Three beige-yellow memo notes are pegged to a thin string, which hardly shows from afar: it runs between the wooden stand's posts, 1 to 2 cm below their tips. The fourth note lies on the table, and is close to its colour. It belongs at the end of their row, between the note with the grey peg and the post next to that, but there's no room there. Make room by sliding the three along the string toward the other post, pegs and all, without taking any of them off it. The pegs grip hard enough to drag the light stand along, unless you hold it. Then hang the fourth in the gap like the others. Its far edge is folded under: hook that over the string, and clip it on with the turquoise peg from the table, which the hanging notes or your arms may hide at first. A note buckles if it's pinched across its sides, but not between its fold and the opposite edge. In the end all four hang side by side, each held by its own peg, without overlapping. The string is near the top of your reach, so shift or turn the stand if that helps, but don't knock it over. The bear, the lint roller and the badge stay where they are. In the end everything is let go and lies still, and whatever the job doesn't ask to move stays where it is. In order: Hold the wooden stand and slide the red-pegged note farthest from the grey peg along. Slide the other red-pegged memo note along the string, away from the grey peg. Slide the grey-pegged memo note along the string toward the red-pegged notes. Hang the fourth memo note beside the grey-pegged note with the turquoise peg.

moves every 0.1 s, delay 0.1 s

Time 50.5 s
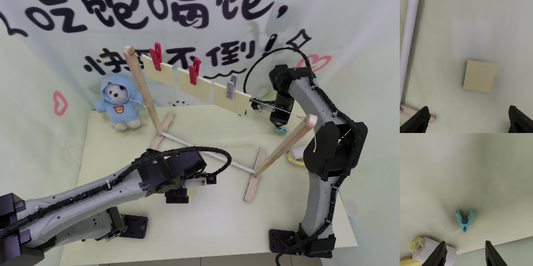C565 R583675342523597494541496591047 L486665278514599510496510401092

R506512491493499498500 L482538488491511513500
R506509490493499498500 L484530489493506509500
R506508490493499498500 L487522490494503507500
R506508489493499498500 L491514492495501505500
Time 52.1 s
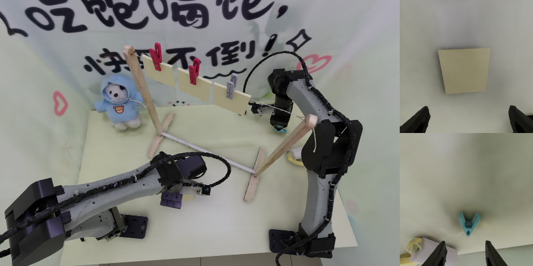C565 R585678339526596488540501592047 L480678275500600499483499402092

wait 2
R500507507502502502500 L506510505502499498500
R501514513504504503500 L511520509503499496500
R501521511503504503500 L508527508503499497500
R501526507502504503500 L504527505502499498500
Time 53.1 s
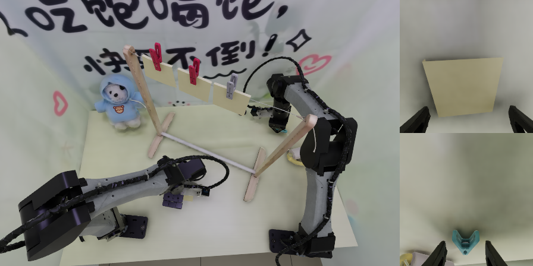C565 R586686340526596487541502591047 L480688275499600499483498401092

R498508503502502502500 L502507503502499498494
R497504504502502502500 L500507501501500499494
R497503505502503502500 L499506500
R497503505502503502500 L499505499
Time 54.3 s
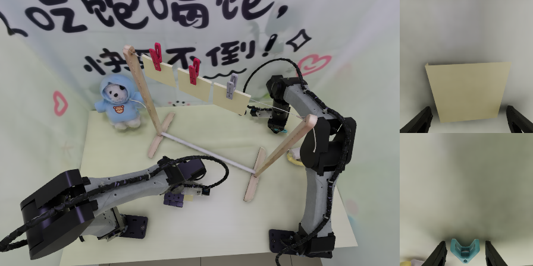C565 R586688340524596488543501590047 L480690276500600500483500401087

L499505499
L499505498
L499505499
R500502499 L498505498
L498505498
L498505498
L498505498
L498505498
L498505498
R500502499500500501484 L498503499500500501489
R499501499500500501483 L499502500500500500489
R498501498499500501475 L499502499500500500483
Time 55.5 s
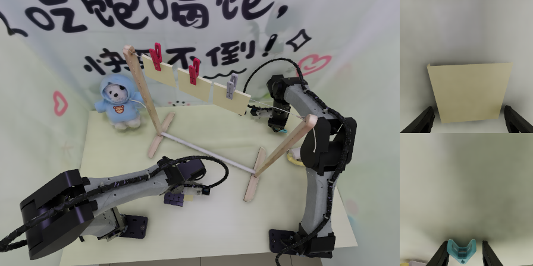C565 R586688341524596489543500590036 L480690276500600500483501401079

R498502496498499500484 L499502499499500501488
R498502496498499500482 L499502499499500501489
R499501495498499499489 L499502499500500501493
R500501495498499499492 L499502499500500501493
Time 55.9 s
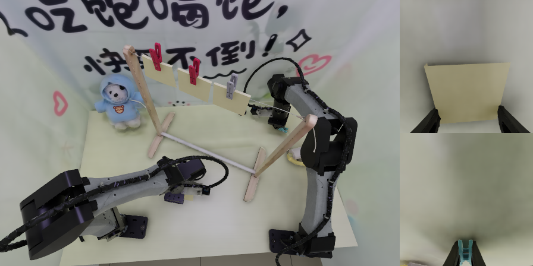C565 R586688342523597490544499590015 L480690276501600500483500401067

R500502495498499499492 L499502499500500501493
R501502495498500499492 L499502499
R499489486495500501490 L489490496498500506490
R497477478491501502490 L480479493497500510490
R488454478496503508490 L493455506506503505490
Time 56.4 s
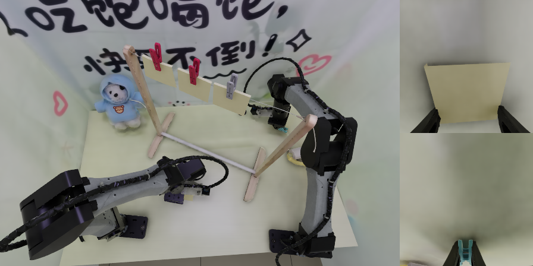C565 R586688341522597489544500590015 L479689275499600499483499401067

R481432482503505514490 L514433523517506496490
R475412482512508520490 L536418535530510486490
R470397478518510525490 L544415537538514482490
R469395467519512528490 L541419531541515483490
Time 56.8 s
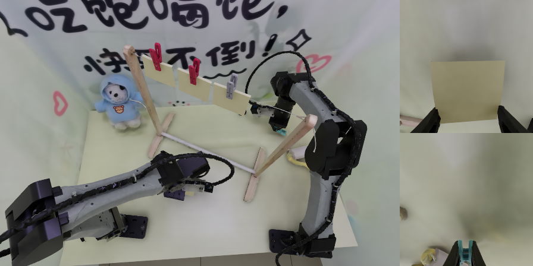C565 R579677335507599487546509588015 L484673280504599513478514403067

R469403462519513530490 L539419530543514483490
R470409470520512530490 L541413530545512481490
R470409481522511530490 L544405529546510479490
R470405492525510530490 L544399526546507478490
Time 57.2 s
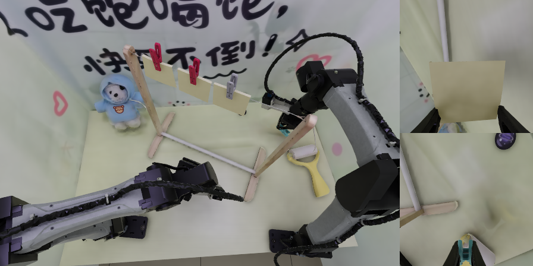C565 R571650324478597505554508584015 L496655285521587544465549420067

R470403496526509531490 L542395523546505477490
R470400493526508532490 L538392519544502477490
R470396491526506532490 L534388515543499477490
R472392487526504533490 L531386511540496477490
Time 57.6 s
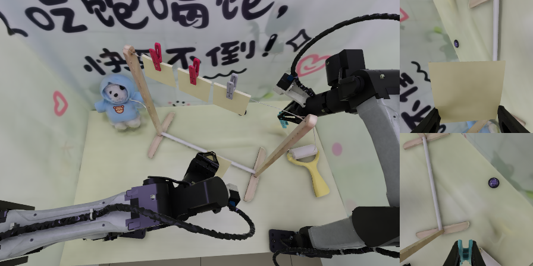C565 R563627322452584527560509580015 L509634289539561569465579450067

R474388485527503533490 L527387507537494477490
R478387482527502532490 L524394504532493478490
R480387480527500531490 L521399500527492478490
R481388475526497528490 L517408499521493479490
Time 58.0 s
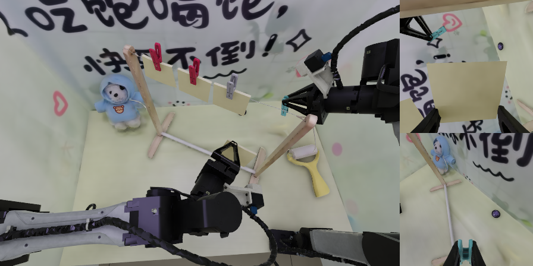C565 R556602319432559543560512579015 L520611289547529583475595481067

R480390469525495526490 L514415498516494480490
R479396460524492523490 L507428504511494482490
R478401452524491520490 L504439509507494484490
R480413450523492515490 L499452512504494486490
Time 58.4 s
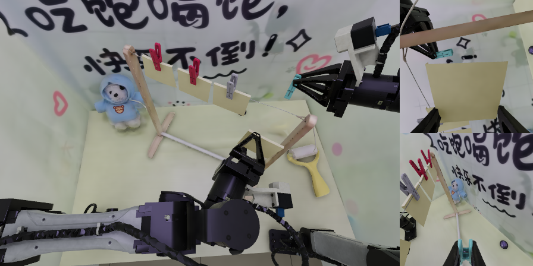C565 R551577314418532548554513583015 L528594288548512587484599495067

R482422452522494511490 L496460513503494487490
R478440456518495508490 L491467511502495488490
R476455460515495506490 L490470507501496488490
R479469467512497504490 L490470503501497488490
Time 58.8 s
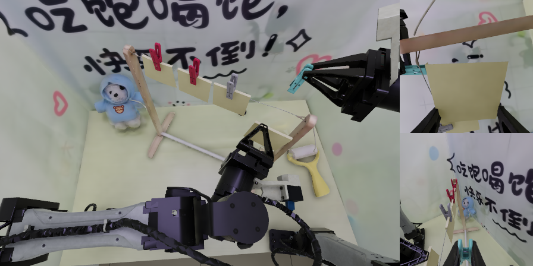C565 R544562305412516544546508588015 L530591291547510588486599497067

R485479474509499502490 L491470503501497488490
R494482483508502501490 L491470503501497488490
R500482488508504501490 L491470503501497488490
R503482490508504501490 L491473503501497489490
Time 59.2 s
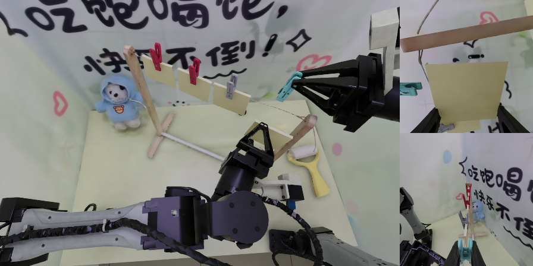C565 R538560299409514539540508591015 L530589291547508588488599497067

R503482489508504501490 L492482502501497492490
R503480488509504501490 L493489501500498495490
R503481488509504501490 L494493500
R503482488508503501490 L496495500
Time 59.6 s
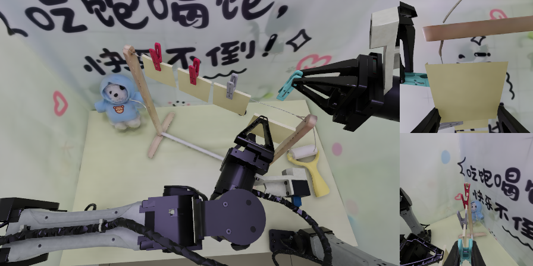C565 R538559299409513540541507591015 L529584292545504589495600498067

R502487491506502500490 L497497500
R501494497503501500490
R500499502
R500500502 L501502500
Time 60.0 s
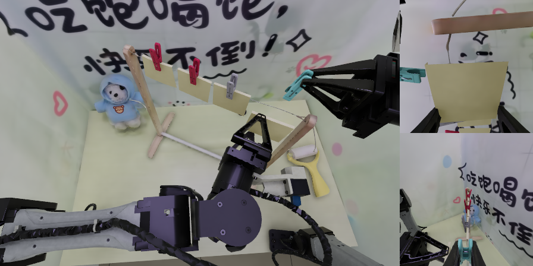C565 R539555296410510543543501590015 L528583292544504590497600498067

L501502500
L501502500
L501502500
L501502499
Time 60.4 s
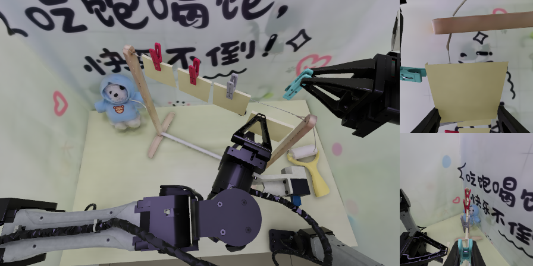C565 R539556297410510543543501590015 L528583292544504590497600497067

L501502499
hold
hold
hold
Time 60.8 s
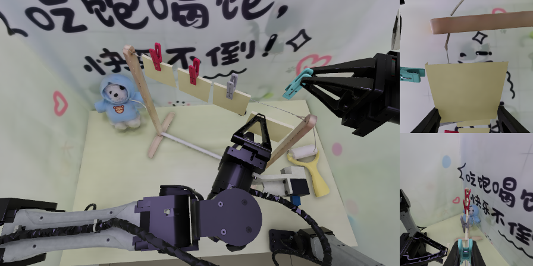C565 R539555297410510543543501590015 L528583292544504590497600497067

hold
L506500508500501499490
L510500516499501497490
L513500521499500497490
L517503520498501497490
L519506516499503499490
L518506513499503499490
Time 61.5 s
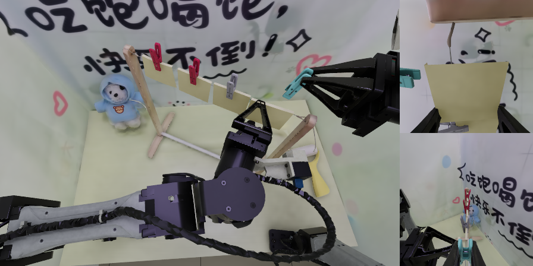C565 R539555297410510543543501590015 L529582299542504591500600496067

L514506508
L512506504
R499505501498500497490 L510508501
R498509501497500495490 L509510501
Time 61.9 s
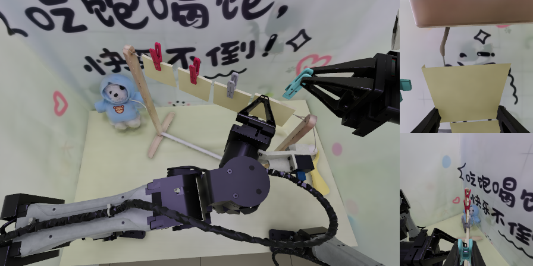C565 R539555297410510543543501590015 L531582301543504590500600495067

R498511501497500495490 L508511502
R498515501497501494490 L508512501
R498516501497501494490 L507514501
R498514502497500494490 L507516500
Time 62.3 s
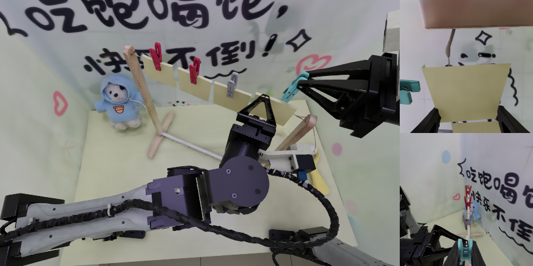C565 R538557296411515542543502590015 L531582301544503590502600496067

R499512502497500494490 L507516500
R500509502498500496490 L506514499
R500508501499500497490 L505512498
R500505500 L505512498
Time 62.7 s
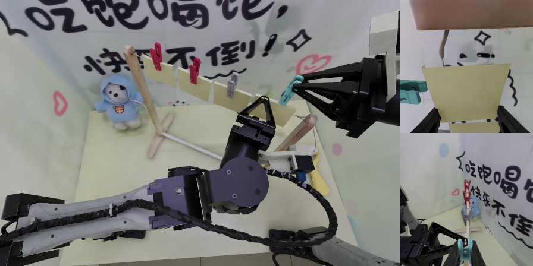C565 R538560297412520542544502590015 L531583301544503590502600496067

R500504500 L505512498
R499503500 L504511499
R499503500 L504510499
R499502500 L504510499
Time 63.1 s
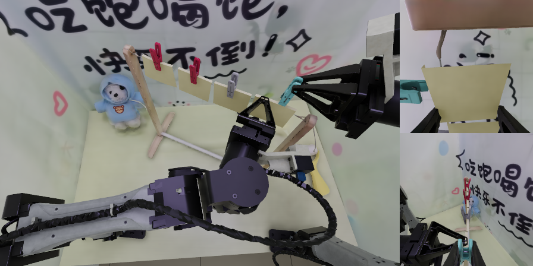C565 R538560297412521542544502590015 L531583301544504590501600495067

R500502500 L504508499
R500502500 L503505499
L502503500
L502503500
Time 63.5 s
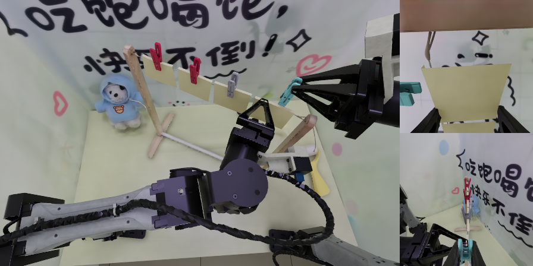C565 R538561297412521542543501590015 L531585301544504590501600495067

L502502500
L502502500
L502502500
L502502500
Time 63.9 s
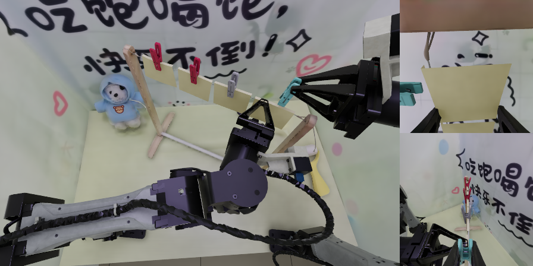C565 R538561297412521542543501590015 L531585301544504590501600495067

L502502500
L502501500
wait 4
R499501500
R499503501499500499490
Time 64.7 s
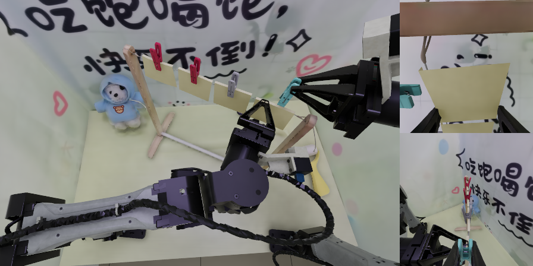C565 R538561297412521542543502590015 L532586301544504590501600495067

R498504502499500498490
R498505504
R498508504499500496490
R498511505498501494490
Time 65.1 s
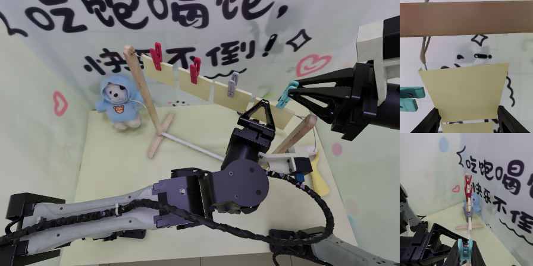C565 R537563297412523542543502590015 L532586301544504590501600495067

R498513506497501493490
R498512505498501494490
R499509504498501495490
R499508503499500495490
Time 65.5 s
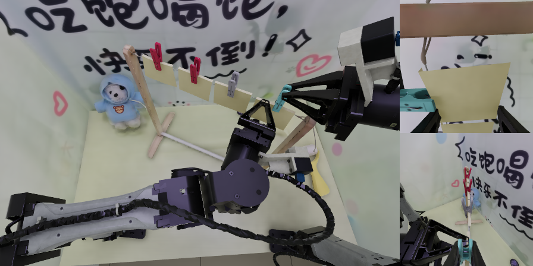C565 R536566298413529541543502590015 L532586301544504590501600495067

R499509503498500495490
R499509504498500495490
R499506503499500496490
R500502502
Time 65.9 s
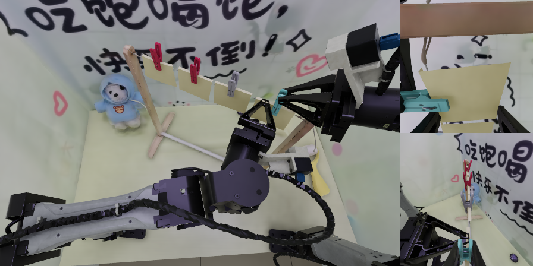C565 R536569298415534540543503590015 L532586301544504590500600495067

R500500502
R500500503
R500500503
R500500503
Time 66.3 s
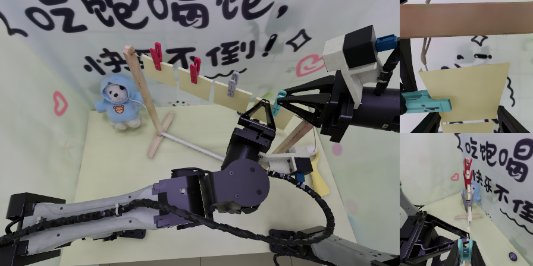C565 R536569298415535540543502590015 L532586301544504590500600495067

R500500503
R500500503
R500500502
R500500502
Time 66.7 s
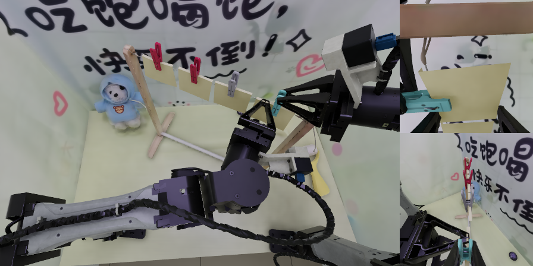C565 R536569298415535540543502590015 L532586301544504590500600495067

R500500502
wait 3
R500499501501500500508 L498500499
L498500498
R500499501500500500514 L497500498
L497500498
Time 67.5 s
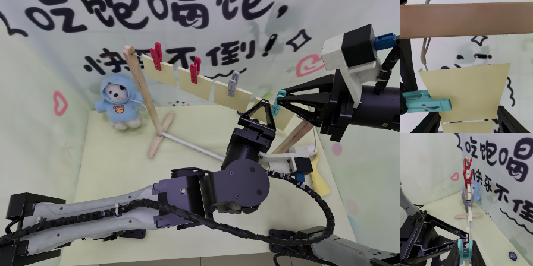C565 R536570298416536540543502590021 L532586301544504590500600495067

R500499501500500500505 L497500498
R500498498 L497500499
R500498497500500501506 L497500499
R500498497500500501507 L497500498
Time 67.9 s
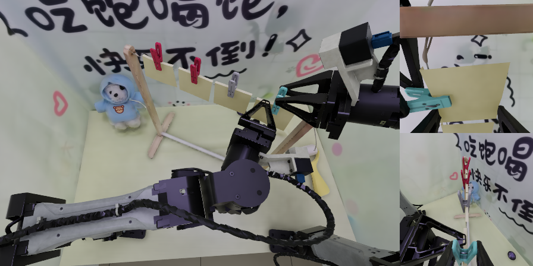C565 R536570299416536540544502590028 L532586301544504590500600495067

R500499497 L497500498
R500499498 L498500499
R500499497 L498500499
R500499497
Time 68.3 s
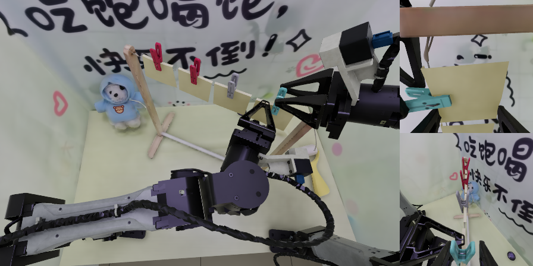C565 R536570299416536540544501590033 L532586300544504590500600495067

R500500497
hold
hold
hold
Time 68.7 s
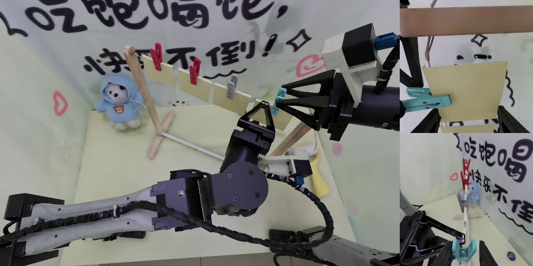C565 R536569298416535541544501590033 L532586300545504589500600495067

L500500501500500500504
L499500501500500500490
R499500498500498500509 L500500501500500500509
R498499496500497500509 L500500501500500500509
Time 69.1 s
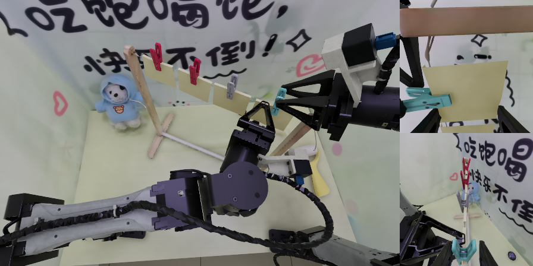C565 R536569298416535541544501590035 L532586300545504589500600495067

R500493494501496503505 L498500501500499500518
R502487493503495505500 L497500502500498500511
R508481490505495508500 L494500495500498500506
R514477488507496511500 L492499489
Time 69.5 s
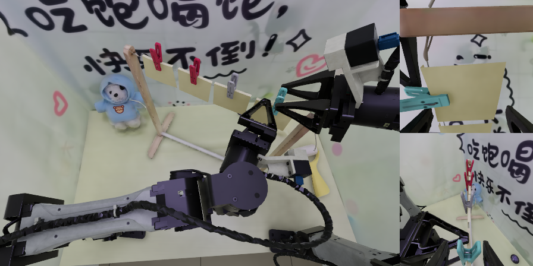C565 R536568297414533538541503591041 L532586300545504589500600495085

R519473485509496513500 L487499485500497500500
R520472483509496515500 L485499483
R522480487507499513500 L481500480
R524490491505502511500 L479500477500499500500
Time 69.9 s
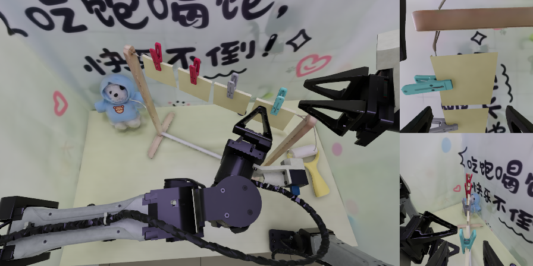C565 R543562294411519541542501591041 L528586295544504590500600496085

R516494495503501507500 L484500481
R507494497502499504500 L489499487500500500500
R501494499502498502500 L495500495
R500497500 L499503498
